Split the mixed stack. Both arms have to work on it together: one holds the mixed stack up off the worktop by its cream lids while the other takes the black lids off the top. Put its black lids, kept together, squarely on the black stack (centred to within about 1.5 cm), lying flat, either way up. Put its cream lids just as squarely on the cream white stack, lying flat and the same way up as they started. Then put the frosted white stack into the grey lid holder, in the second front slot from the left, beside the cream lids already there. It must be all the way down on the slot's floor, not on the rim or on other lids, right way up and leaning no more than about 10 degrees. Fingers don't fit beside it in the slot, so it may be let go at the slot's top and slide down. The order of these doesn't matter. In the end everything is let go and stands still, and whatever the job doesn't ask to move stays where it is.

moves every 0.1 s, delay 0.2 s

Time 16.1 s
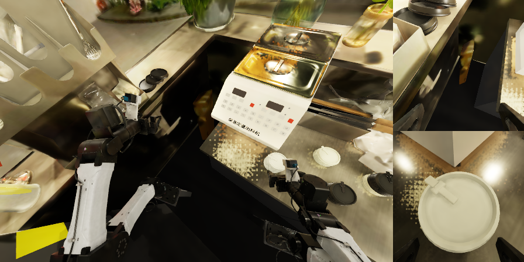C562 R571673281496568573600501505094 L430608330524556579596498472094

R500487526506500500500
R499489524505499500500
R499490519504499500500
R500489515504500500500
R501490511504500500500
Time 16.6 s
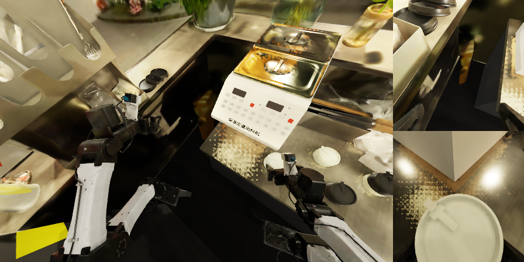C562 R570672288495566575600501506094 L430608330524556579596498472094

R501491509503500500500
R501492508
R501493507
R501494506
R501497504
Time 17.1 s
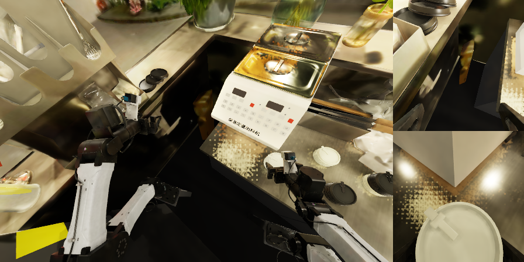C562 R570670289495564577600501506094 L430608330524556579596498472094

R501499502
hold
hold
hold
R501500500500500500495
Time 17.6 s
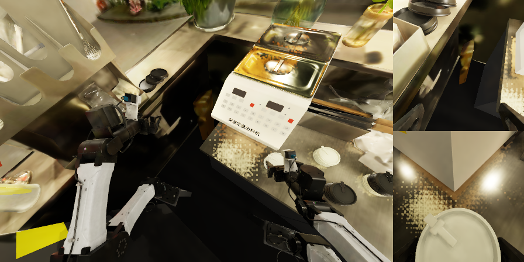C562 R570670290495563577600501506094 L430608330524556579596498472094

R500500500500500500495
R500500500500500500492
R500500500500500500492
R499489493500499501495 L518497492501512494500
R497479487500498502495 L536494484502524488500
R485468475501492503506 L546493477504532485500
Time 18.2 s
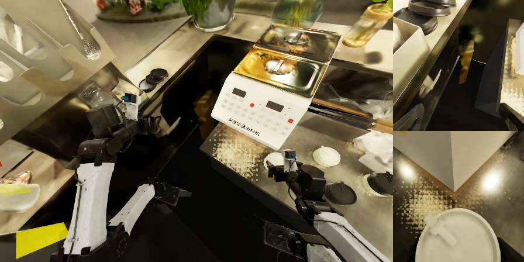C562 R570670290495563577600501506089 L431607330525556579596498471094

R475466466500487503500 L548493473506535485500
R457480454496478502500 L546492472507535486500
R443494447492470500500 L543490473508535487500
R432495447490465499500 L542489474509535488500
R431488451490464497500 L541489474509535488500
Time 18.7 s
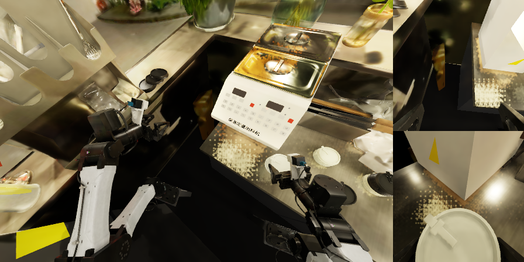C562 R561653280481555581598501522089 L446607322560547565578483440094

R433470461492465497500 L541492473509534488500
R436462468493466497500 L540494471510534487500
R439456474494468498500 L540499469510533487500
R440456478495469498500 L538501469510533487500
R442465482496472497500 L539503466510532487500
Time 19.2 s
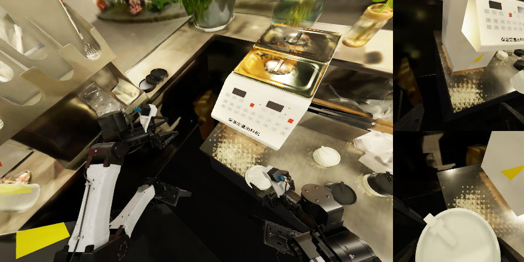C562 R533637268448559562577501564089 L460608312585533540548480415094

R443474485497474497500 L538505466511531487500
R454490489497480497500 L539510463511530487500
R465499493498485498500 L538513463511529486500
R482501495500491499500 L539515460512528485500
R490497497502494500500 L539515460513526484500
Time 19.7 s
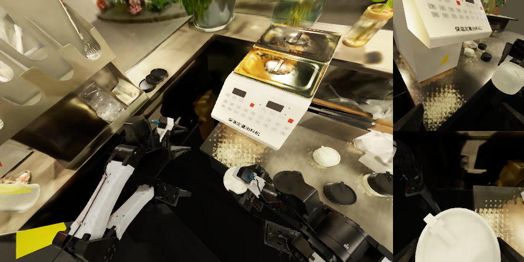C562 R511628265435564541555503584089 L475617299598521505510480402094

R495493498503496501500 L540514459513526484500
R495492498503496502500 L541512459513526482500
R495494498502497501500 L539508458511526484500
R495495497502497501500 L535504455511526484500
R496495498502497501500 L527493461511521485500
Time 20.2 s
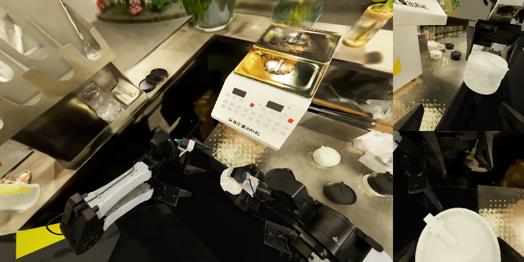C562 R510628265434564539553502585089 L492633281595509470471484406094

R498497498 L519488469510517486500
R499498499 L509487483508509489500
L504488493506505492500
L501490498504503495500
L500493498502502497500
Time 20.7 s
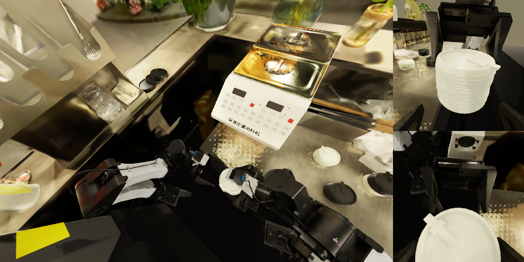C562 R509627264433563538550501586089 L500633270587502451451495413094

L500494498502502498500
L500494498502502498500
L500495499501502498500
L500495499
L500497499
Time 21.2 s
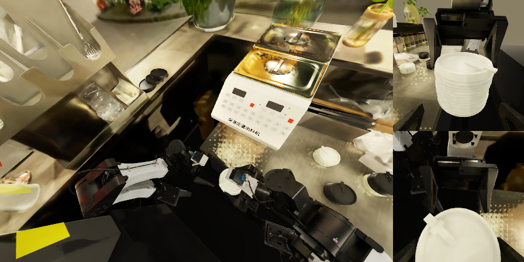C562 R509627264433563538550501587089 L500632269587501450450497413094

hold
hold
hold
hold
L509500500500497500500
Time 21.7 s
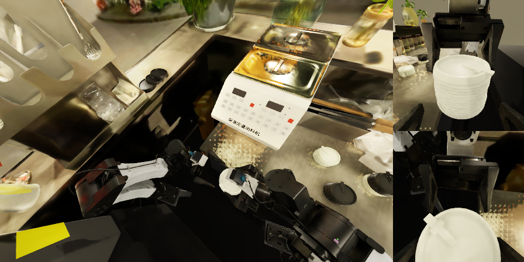C562 R509627264433563538550501587089 L500631269586500450450498414094

L518499500500494500500
L522499497500494500500
L522499496500494501500
L518500497500495501500
L515502498499496501500
L513505501499495502500
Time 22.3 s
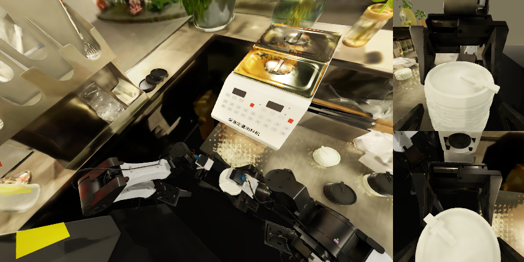C562 R509627264433563538550501587089 L506630264586500448448499414094

L513505501499495502500
L511502498500497501500
L510502496500499501500
L507503498
L505504500
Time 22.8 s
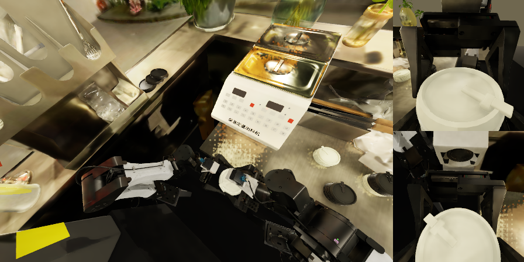C562 R509627264432563538550501587089 L510630262586500449449499414094

L503504502
L502504502
L502504502
L502504502
L502504502
L501503502
L501502502
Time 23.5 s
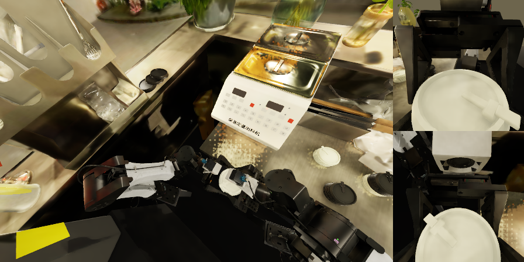C562 R509627264432563538550501587089 L511630262586501449449498414094

hold
hold
hold
hold
L499500500500500500495
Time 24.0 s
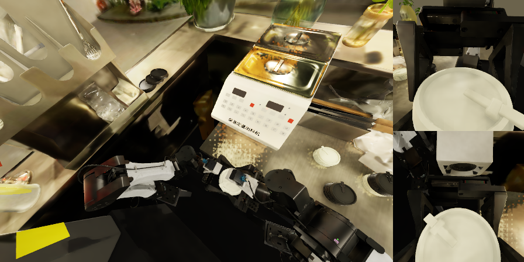C562 R509627264433563538550501587089 L511631262587501450450498413094

L499500500500501500495
L500500500500500500492
L500500500500501500492
L500500499500501500495
L499500500500501500495
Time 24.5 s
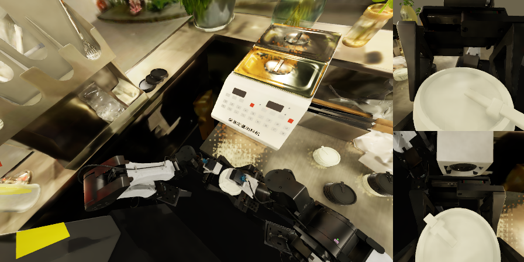C562 R509627264432563538550501587089 L511631262587501450450498413090

L500500499500501500506
hold
R500500500500500500514
R500500500500500500506
hold
L499498500
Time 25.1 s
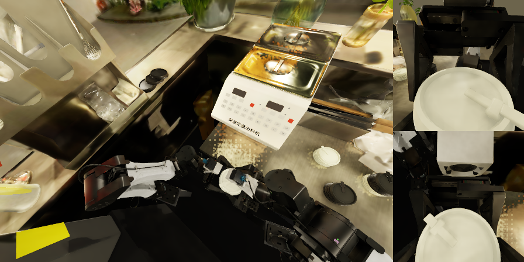C562 R509627264432563539550501586094 L511631262587502450450497413090

L499497500
L499497500
R510501492498499501500 L486497502500503499500
R520500485498498502500 L473498504500506499500
R540506486498504503500 L463490517500499499500
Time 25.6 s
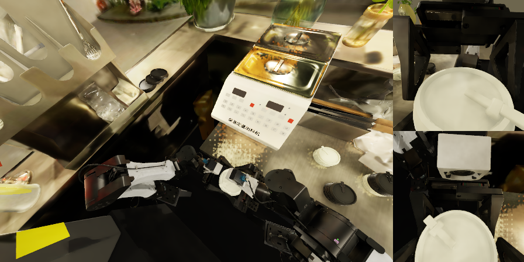C562 R509626264432562539550501587094 L511631262586502449449497414090

R556518490497511502500 L458483524500493500500
R566531496495516502500 L460466534499481500500
R569535500495519502500 L464456540498472501500
R569534502496519503500 L465452541494469503500
R568532502497519505500 L466450545492467505500
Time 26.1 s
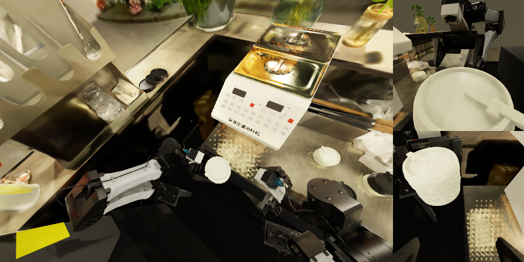C562 R533625266439554558569500573094 L496618274593497463463507407090

R568532500498518505500 L467452548489465506500
R567531497500517505500 L466456549486464505500
R567531492502516503500 L465458549486464504500
R566532490502516503500 L462456549487463503500
R567533486502516502500 L460455550488462501500
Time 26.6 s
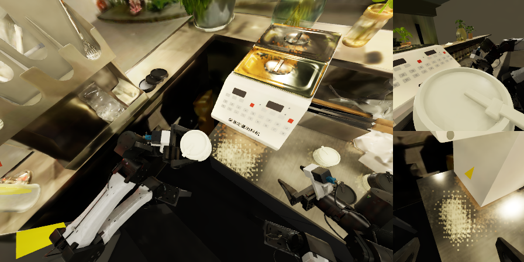C562 R569633270468551580593500537094 L481589289600493505506510401090

R566533484502515502500 L456453547489461500500
R567531482503515501500 L453455545490461499500
R567529481504515500500 L450456545490460498500
R567528479505516499500 L447460541490459498500
R568527478505517498500 L444462537491458497500
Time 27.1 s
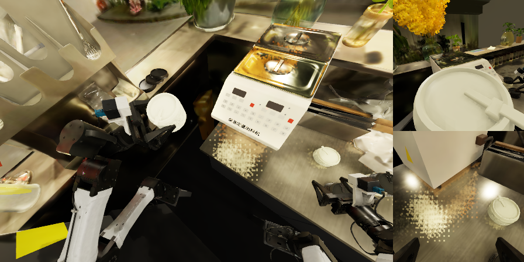C562 R603646263495552585600502504094 L464563305586492551552508415090

R571526477504518497500 L440465531492458497500
R574527477503519497500 L437469526493457497500
R577525477503520497500 L435473521493457497500
R581521477504522497500 L434476516494457496500
R579520478504522497500 L432481510494456497500
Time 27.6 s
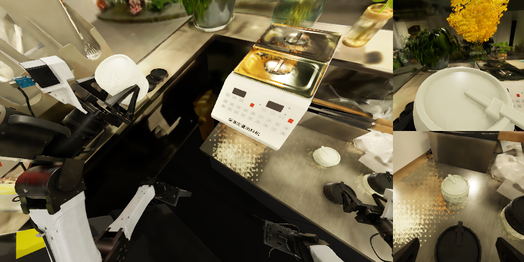C562 R633658253519551584597502477094 L443542313550490586586504450090

R574522480504521498500 L431484505495455497500
R556531493503516499500 L430487498495455497500
R541539503503511499500 L429490493496455498500
R523539509503506500500 L431492489496456499500
R513533512503503500500 L433493487496457499500
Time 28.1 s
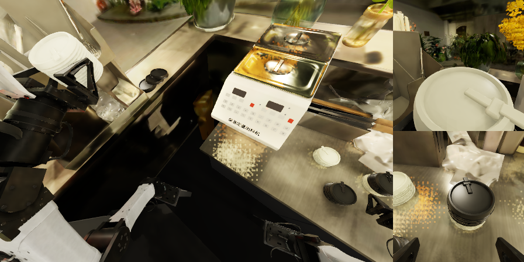C562 R659670248539548579589500455094 L421530312503490599600500497090

R506517510503501499500 L437491487496459499500
R501507507503500499500 L439491487497460499500
R498504503 L441491488497462500500
R495506502502499503500 L443491488496464500500
R492509502501499505500 L456492491497473500500
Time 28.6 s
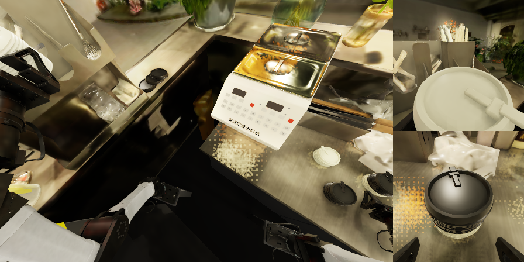C562 R664676251543544579588498453094 L400523306458490590591499542090

R491510502501499505500 L470496496497482500500
R491510502501499506500 L483504500496491500500
R491510502501499505500 L490504499497494500500
R492509502501499505500 L494503499498497500500
R493506502501499504500 L497502500
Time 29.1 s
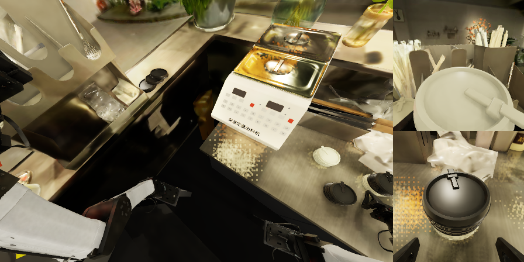C562 R664676251543544579588498453094 L389520304438491578578500562090

R494504502501499503500 L497502501
R495503501 L497503503
R496503500 L497503503
R497502500 L498503503
L498502503
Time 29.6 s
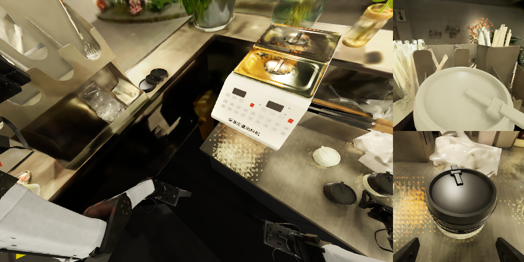C562 R662677251541544580589501454094 L389520303437491577578500563090

L499501502
hold
hold
hold
hold
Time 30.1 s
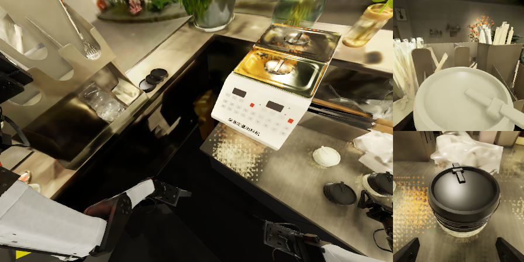C562 R662678251540545580589502454094 L388521304437492577578501563090

R507504504499501500500 L491500502500495499500
R514507508498502499500 L482502505499491497500
R518508513498502499500 L473503510498487496500
R524504513498503497500 L467504513497485495500
R524499511498503496500 L468507514496486494500
R521500509499503497500 L471507512496487494500
R518500508499504497500 L480507509498492495500
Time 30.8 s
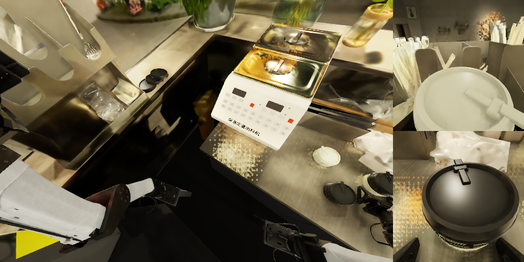C562 R664681257538546580589504456094 L379521310427497569569501573090

R516501508499504497500 L487509509498496496500
R515501509498503498500 L493511506498500496500
R514501509499503499500 L494509508499502497500
R512501506 L492508508500501498500
R508500503499502499500 L490506507501500498500
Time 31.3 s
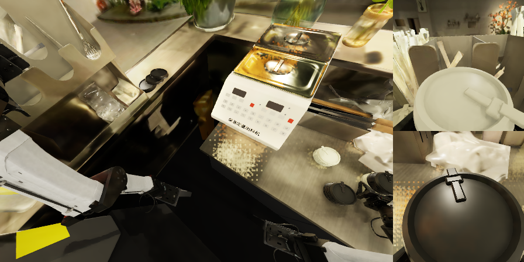C562 R667681261539545581590502456094 L372524315422503563563503578090

R507500500 L496497502504501500500
R507501499 L499496501504501500500
R507500500 L501497501503501500500
R507500500 L501498499
R507500499 L501498499
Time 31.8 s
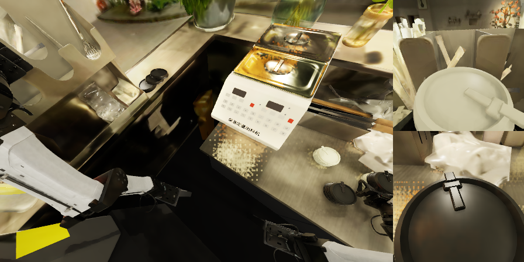C562 R668681262539545581589503455094 L369526317422504562562503578090

R506500499 L501498499
R504500498 L502498499
R502500499 L501498499
L501498499
L501498499
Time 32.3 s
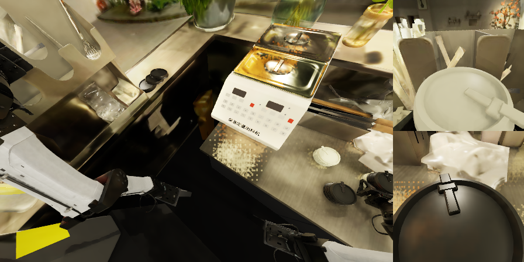C562 R669681263540545580589502454094 L369526317422504562562502578090

L502498499
L502498499
L501498499
L502498497
L504498495501502500500
L503498494500501500500
L501499494
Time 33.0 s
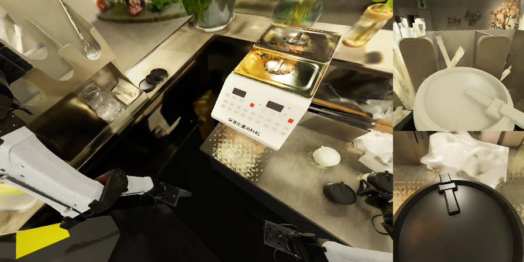C562 R669681262540545580589502454094 L369526317422504563563501578090

R500500499500500500495 L499501496499499500514
R500500499500500500495 L498504499498498499505
R500500499500500500492 L498505500
R500500499500500500492 L498505500
R500500499500500500495 L497506500498498499500
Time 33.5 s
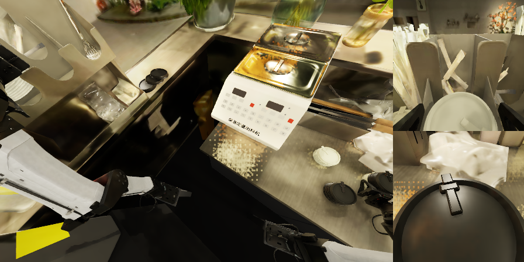C562 R669681262540545580589502454090 L370524315423502564564500577093

R500500499500500500495 L497506501
R500500500500500500506 L497505500
L498502499
R495489495501499500500 L513500497500505501500
R492477489503498501500 L527498496502512502500
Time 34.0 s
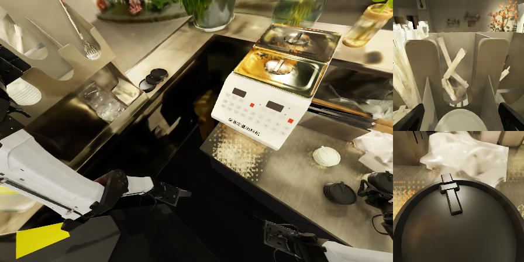C562 R669681262540545580589502454089 L369525315422503563563500578093

R477464488503494501500 L547495490504520504500
R465452488504491500500 L560489484508525506500
R442451501505484498500 L570496489508532506500
R424458513505478499500 L573506498507537506500
R411468517504475500500 L571520509504541505500
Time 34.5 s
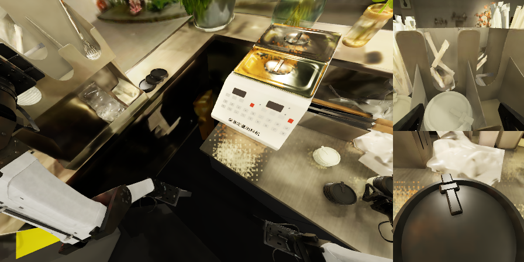C562 R663671257539545580590502456089 L386527311438500578578499562093

R407471518504474501500 L570525514504542504500
R406470519503473501500 L568529518503543503500
R406471518503473501500 L570527515504544502500
R405473516503474502500 L569523508506543502500
R403477513502474504500 L569520503507543501500
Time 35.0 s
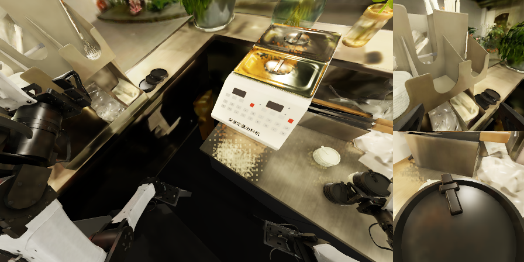C562 R633659262517545587598498481089 L411543313483501599599500517093

R404480511500475505500 L567521499507543501500
R406481510499476505500 L565522497507542500500
R407483508498478506500 L564524493507542500500
R409486506497479506500 L563525489507542500500
R414488503496481506500 L560525484507541500500
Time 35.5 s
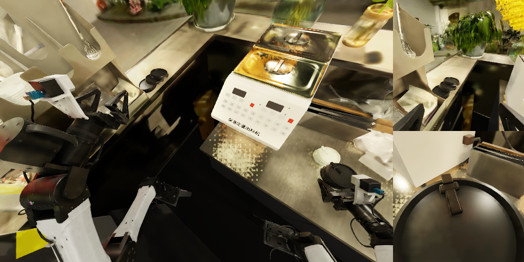C562 R599648268491546588599494513089 L433560316531501595595498469093

R418491502495483506500 L558526480507541500500
R421492500496485506500 L557527475507541500500
R424492500496486506500 L555529472507540500500
R426493497497485506500 L552531467507540499500
R427493496498484506500 L549532464507539499500
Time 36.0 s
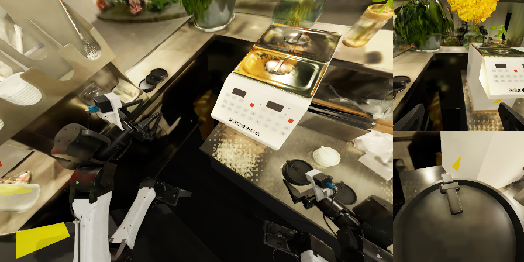C562 R563641269463548579588492547089 L454578313571501570570496429093

R426491494500482506500 L545533461507539499500
R423490493502480507500 L543533458507539499500
R426489495502480507500 L540534455507538499500
R427488498502480508500 L539535454507538499500
R442485504504485508500 L538538455506538499500
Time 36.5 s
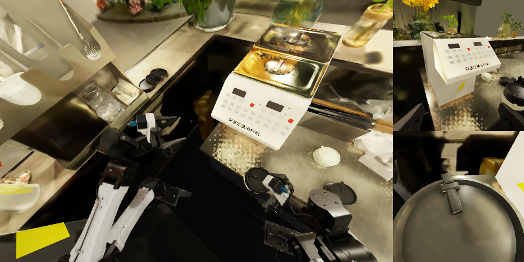C562 R529642262435552555564499577089 L473597300596501529529495404093

R453477507506488510500 L537539456506537498500
R471468509509494511500 L537540455507537498500
R481464509510497511500 L537538454508536496500
R487467506509498510500 L535530453509534494500
R491473504507498508500 L533523453510532493500
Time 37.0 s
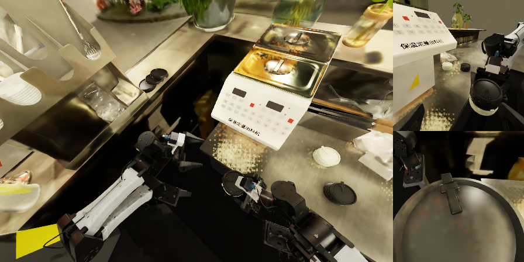C562 R514645262427554542552503586089 L490618284598503481481489402093

R492476502506498507500 L525509460510524491500
R492477502506498507500 L518497467511518490500
R493480501505498507500 L509491481509511490500
R495485500504498505500 L504490491507506492500
R497492499502498503500 L501491497506503494500
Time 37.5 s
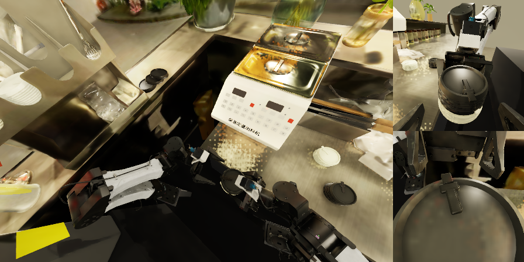C562 R512641263424548544551501586089 L501628269588503452453491412093

R498497499 L500492498504503495500
L500493498504503496500
L500494498503503497500
R501502500 L500495498502502498500
R501502500 L500497499
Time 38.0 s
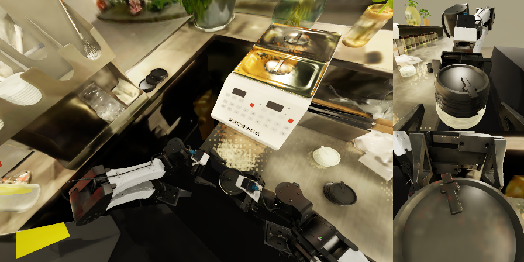C562 R511638263422545544550501587089 L501626269587501451451496413093

R501502500
R501502500
R501502500
hold
R501502500
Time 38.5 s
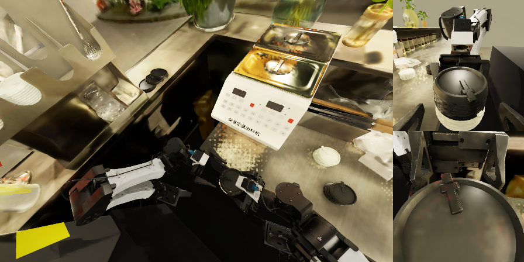C562 R511638263422545544549501587089 L501625268586500450450498414093

R501502500
R501502500 L510500500500497500500
R501502500 L520499500500494500500
L523498496500495500500
L522498496500495500500
L517499497500496500500
L515500498500496500500
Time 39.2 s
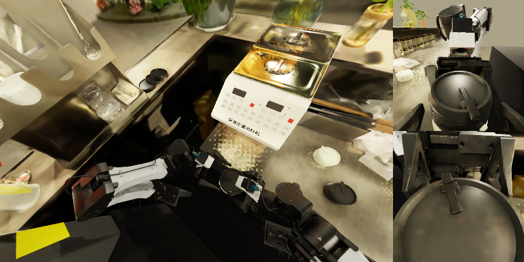C562 R511638263422545544549501587089 L507625265586501449449498414093

L513500496500498500500
L511499493500499500500
L508499496
L505499500
L503500502
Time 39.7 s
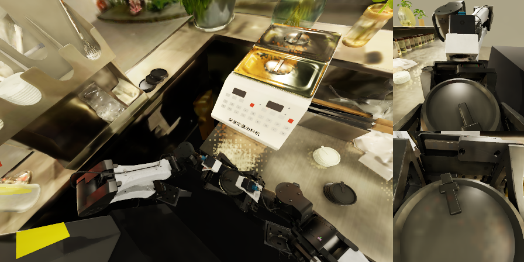C562 R511638263422545544549501587089 L511625262586501448448498414093

L502500502
L502500502
L502500502
L502500502
hold
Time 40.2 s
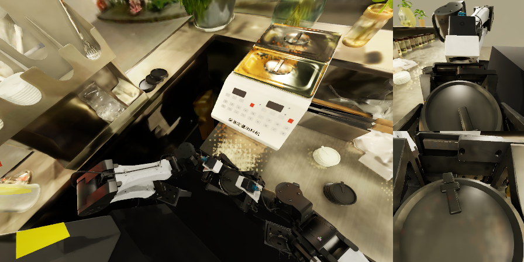C562 R511638263422545544549501587089 L511625262586501449449498414093

hold
hold
hold
hold
L499500499501501499495
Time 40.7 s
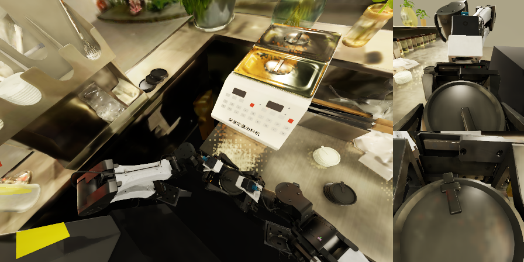C562 R511638263422545544550501587089 L512625263587501450450497413093

L499499499501501499495
L499500499500501500492
L499500499500500500492
L499500500500500500495
L499500500500500500495
L499500499500501500506
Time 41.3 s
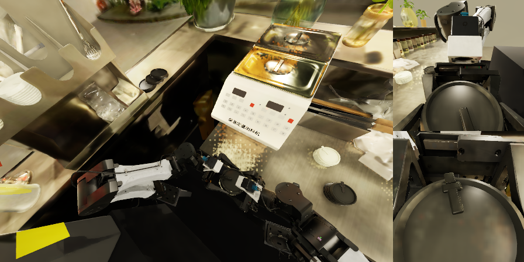C562 R511638263422545544550501587089 L512625263587501450450498413090

hold
L500496500
L500492500
L500488500
L499486500
R512505496500502499500 L498489499
R523509493500504499500 L498495499
